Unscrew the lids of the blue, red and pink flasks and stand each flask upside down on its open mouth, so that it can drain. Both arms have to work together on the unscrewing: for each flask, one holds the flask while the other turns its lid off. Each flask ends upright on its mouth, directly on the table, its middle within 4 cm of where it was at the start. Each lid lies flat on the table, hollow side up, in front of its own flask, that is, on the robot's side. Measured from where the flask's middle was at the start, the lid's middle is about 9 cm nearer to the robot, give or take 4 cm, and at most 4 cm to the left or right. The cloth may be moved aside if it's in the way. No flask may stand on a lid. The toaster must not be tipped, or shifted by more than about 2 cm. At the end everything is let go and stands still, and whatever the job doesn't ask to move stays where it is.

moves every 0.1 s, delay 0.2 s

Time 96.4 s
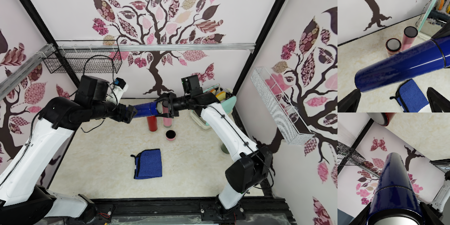C550 R485620353409540511513554417063 L456614348533569565592491463090

R498492497503498502490 L488511493459454439500
R499492498503498502490 L488509493458454439500
R499492498503498502490 L489508492458456440500
R499492497503498502490 L489508491457458441500
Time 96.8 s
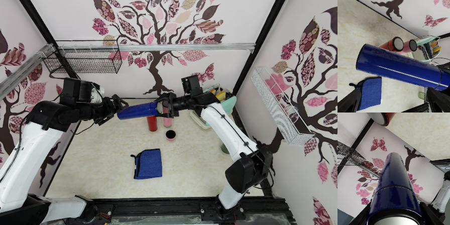C550 R485620353409540511513554417063 L448616347541567562575436519090

R499492498503498502490 L493508492461464447500
R499492498503498502490 L497508494465470453500
R499492498503498502490 L506512499472479465500
R499492498503498502490 L512515504478486473500
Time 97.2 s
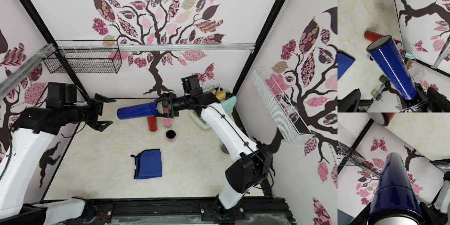C550 R485620353409540511513554417063 L441617346550562561517424563090

R499492498503498502490 L515517507484493483500
R499492498503498502490 L515518508489496489500
R498493497502498502490 L512515506492499493500
R499493498502498502490 L510515505493500496500
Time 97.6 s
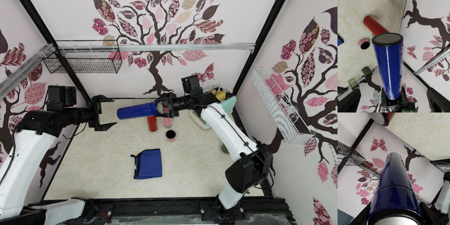C550 R485620353409540511513554417063 L442618347554559560489434574090

R499493498502498502490 L506514503493500497500
R499493498502498502490 L506514502493501498500
R499493498502498502490 L505516501492501499500
R499493498 L505516501492501499500
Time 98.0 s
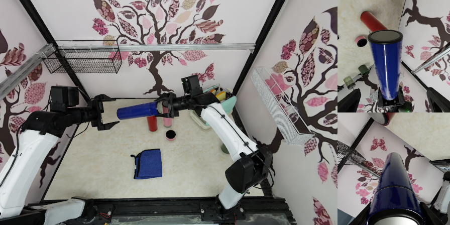C550 R485620352409539511514555418063 L444618348556556561485435574090

R499493498 L504516501492501499500
R499493499 L504516501492501499500
R499493499 L504516501492501499500
R499494499 L504516501492501499500
R499494499 L504516501492501499500
R499494499 L504515500493501499500
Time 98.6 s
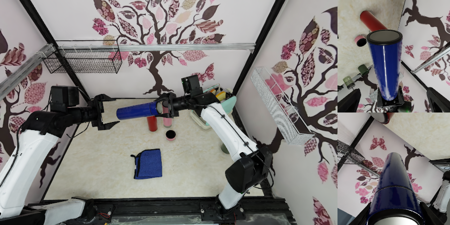C550 R485620352408539510514555418063 L444618348556556561485435574090

R499494499 L503511498494502499500
R499494500 L502507496496502499500
R499495500 L502505496497501499500
R500496500 L501504497
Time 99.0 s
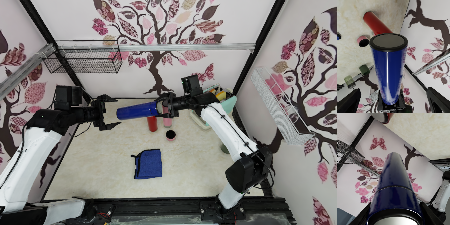C550 R485619352408539510514555418063 L445621349556559558484438577090

R500498500 L501504497
L501503497
L501503497
L501503497
L501503497
L501503497
L501503497
L501503497
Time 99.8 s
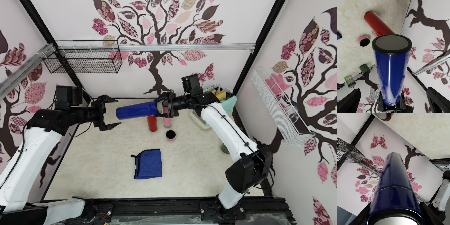C550 R485618352408538510514556418063 L445621349556559558484439577090

L501502498
hold
hold
hold
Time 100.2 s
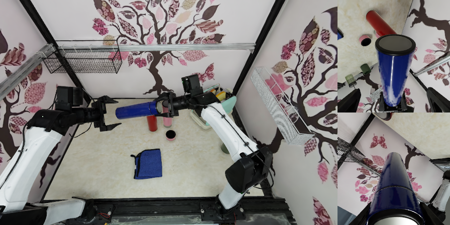C550 R484618352408538510514556419063 L445622348557560557484440579090

L502502503
L504504505
L511511513500501501500
L517517522
L522520529502501501500
L523521532503499502500
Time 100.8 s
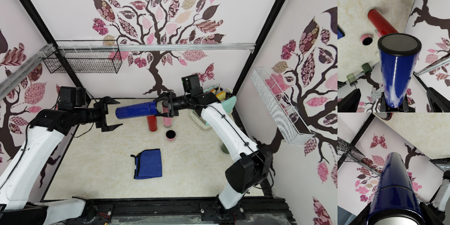C550 R484618352408538510514556419063 L448624349558561554486442580090

L519515528505498501500
L515510525506498501500
L507504519505497501500
L503500516505497501500
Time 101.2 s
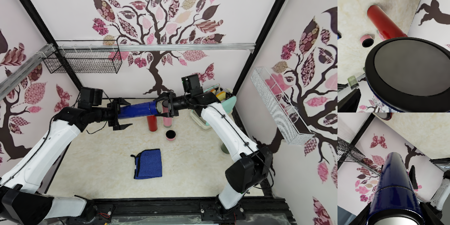C550 R484618352408538510514556419063 L456633355559562551489443582090

L500498512504497501500
L499497509504498500500
L498498508503498500460
L498498507503498501460
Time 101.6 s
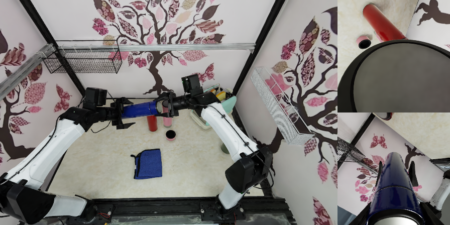C550 R484618352408538510514556419063 L458634358558561553489442580090

L498499506502498501460
L499500504501499501460
L499500504501499501460
L498500504501499501460
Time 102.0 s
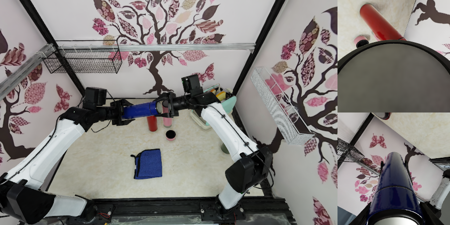C550 R484618351408538509515556418063 L458633359558560554488440579066

L498500504
L499500504
L499500504
L499500504
R500500501503500500490 L499500504
R500500501504499499490 L499500504
R500500502514495498490 L499500504
R500501502523492496490 L499499503501499500490
R500502502540485494490 L499498502
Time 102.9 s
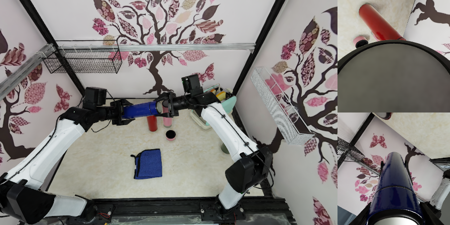C550 R485618352408537509515557419063 L458633359558560555488440579066

R500504502553479492490 L499498501501499499490
R499506501564474490490 L499497501
R499506501572470488490 L500496500
R499508500574468487490 L500495500501500499490
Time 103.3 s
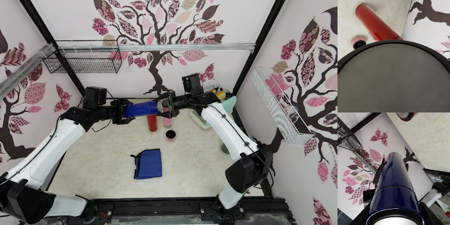C550 R485618353408538511526579445063 L458632360558559556488438577066

R499510499575468487490 L500494500
R499511498575468487490 L500493500502501499490
R499513497574468487490 L501491500503501499490
R499513496574467486490 L501490500503501498490
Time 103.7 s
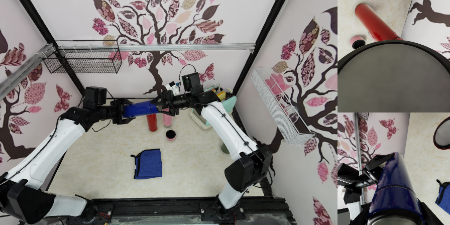C550 R485617353408538511539592510063 L458632360558559557487438578066

R499513495574467486490 L501489500504502498490
R499514494574467486490 L502489500504502498490
R498514492573466486490 L504488500504503498490
R499514491572466486490 L505487499504503498490
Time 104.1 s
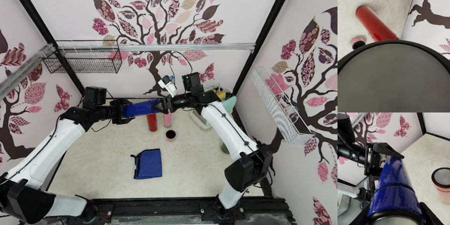C550 R485617354408538512530544585063 L457632360557559557486439578066

R501513490572467486490 L505487499504503498490
R507512489570467486490 L506487499504503498490
R513510487567468486490 L506487499505503498490
R522507486560471488490 L506487499505504498490
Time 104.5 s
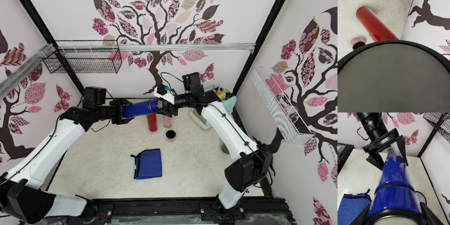C550 R485617354408538513501469595063 L456632361556560557485439578066

R529504483552474489490 L506486499505504498490
R532502482533481491490 L505486500505503498490
R530502482517488493490 L505486500505503498490
R523506482502494495490 L505485500505503497490
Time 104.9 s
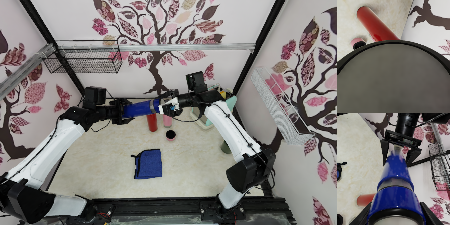C550 R490615354408538513474419553063 L457633360557560557486439578066

R518512480491497496490 L504484501506503497490
R512515481487498496490 L504484501506503497490
R508516483486499496490 L504484501506503497490
R506516484486500497490 L504484501506503497490
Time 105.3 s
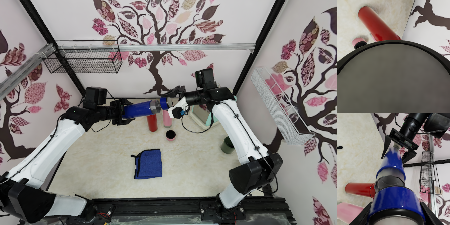C550 R496611353408537514470411535063 L457633360557560556486440579066

R505518486485500497490 L503484501506503497490
R505518486485500497490 L503484501506503497490
R505519487485501496490 L503484501506502498490
R505519487485501496490 L503484501506502498490
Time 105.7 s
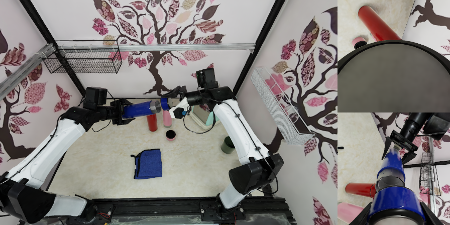C550 R496610352408536513470411534063 L457633360557560556486440579066

R505519488485501496490 L503484502506502498490
R505518488486501496490 L503484502506502498490
R505518488486501496490 L503484502506502498490
R505518488486501496490 L503484502506502498490
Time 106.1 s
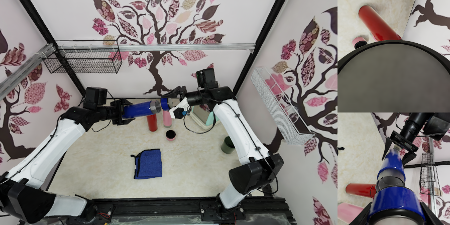C550 R496610352408537513470411534063 L457633360557560556486440579066

R505518488486501496490 L503483502507502497490
R505518488486501497490 L503484502506502497490
R505518488486501497490 L503484502506502497490
R505518488486501497490 L502485502506502498490
R505518488486501497490 L502485502506501498490
R505518488486501497490 L502485502506501498490
R504518489486501497490 L502485502506501498490
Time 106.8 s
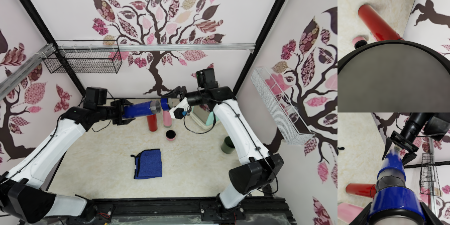C550 R496610352408537513469411534063 L458633360558560555487440579066

R503515490487501497490 L502485502506501498490
R502511493490501497490 L502485502506501498490
R502509494492501498490 L502485502506501498490
R502508495493501498490 L502485502506501498490
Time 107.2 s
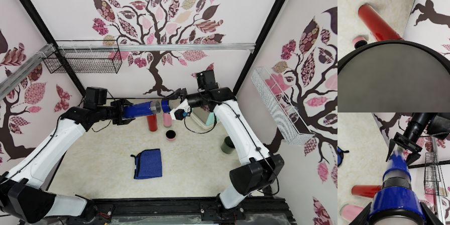C550 R497613350408538511469414539063 L458633360558560555487440579066

R501508496493501498490 L502486502505501498490
R501508496494501498490 L501488500504501498490
R501508496494500498490 L501489499503501498490
R501508496494500498490 L500490499
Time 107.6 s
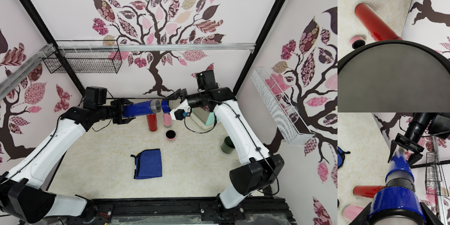C550 R497613350408539511468414541063 L458632361558558557487438577066

R501508496494500498490 L500491499
R501507496494500498490 L499491499
R501507496494500498490 L499491499
R501506497495500499490 L499492499
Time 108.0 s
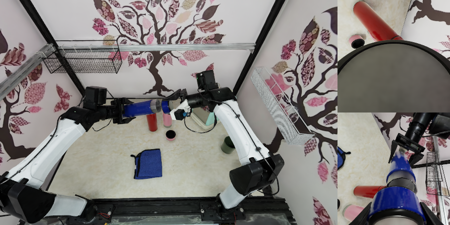C550 R497613350409539510468415541063 L458632361559558556487438577066

R501505498496500499490 L499492499
R500504499497500499490 L499492499
R500504499497500499490 L499492499
R500504499497500499490 L499492499
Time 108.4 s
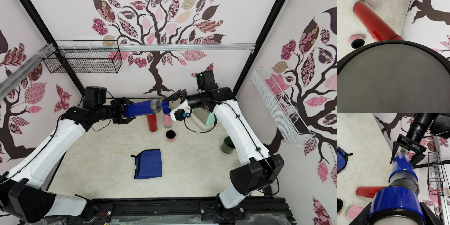C550 R498614349409540510468416543063 L458631361559557556487438577066

R500504499497500499490 L499492499
R500505499497500499490 L499492499
R500504499 L499494499
R500503500 L499496499
R500503500 L499497500
R500503500 L500497500
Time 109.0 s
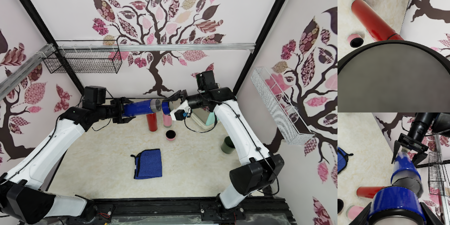C550 R498614349409540509468416544063 L458630360560556557487437576066

R500503501 L500497500
R500503501 L500498500
R500503501 L499498500
R500503501 L499498500
R500502501 L499498500
R500502501 L499498500
R500502501 L499498500
R500502501 L499498500
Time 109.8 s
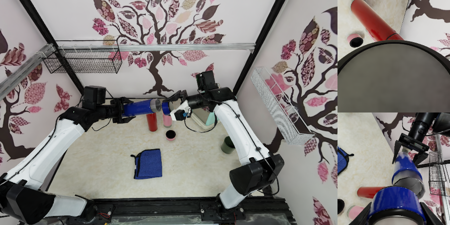C550 R498614349409540509467416544063 L458630360560556557487437576066

R500502502
R500501502 L498501504505501504490
R500501501 L495504509509503507490
R500502502 L487511519522508517490
R499501502 L478520528532511527490
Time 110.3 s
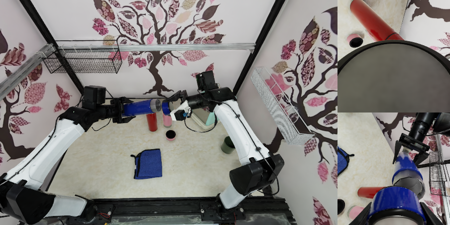C550 R498614349409540509467417545062 L459629361560556557488435575066

R500501502 L466531533542513540490
R500501502 L458535535549515549490
R500501502 L454531532553516557490
R500501502 L451524530556516561490
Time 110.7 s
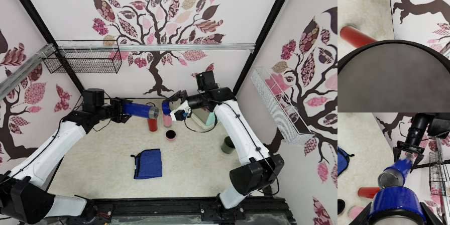C550 R498614349409540509467417545062 L453635367555552566515417553066

R499501502 L450517531555515566490
R499501502 L450512532554513569490
R496503505499502500490 L452509536549510568490
R493506509497503501490 L455511538543507566490
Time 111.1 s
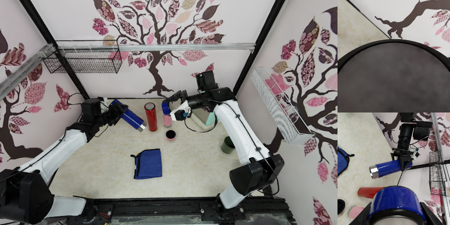C550 R498614349409540509467417545062 L439646374541544580566426507066

R484512519494506502490 L462519537532504556490
R477519528490509503490 L469525533524501546490
R464526537486512505490 L478529522515499532490
R456529543483516507490 L485532514509498520490
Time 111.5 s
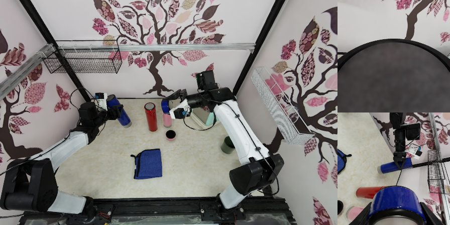C550 R497613350408539510470417546062 L428648383530531590594472479066

R451526543481518512490 L489536506504498512490
R448520543481520515490 L491539503501497507490
R445513538479520521490 L491539501500497504490
R442508534478520525490 L491538500499496502490
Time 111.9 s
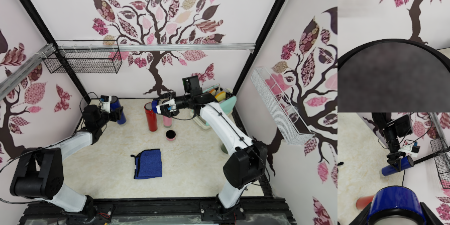C550 R485622359408536512479425562062 L424654388526527593597498474066

R442503523474518531490 L492533499499496502490
R442498516472517535490 L492529499499496502490
R448491504470513539490 L492524499499496501490
R454484496469510542490 L492522499498496501490
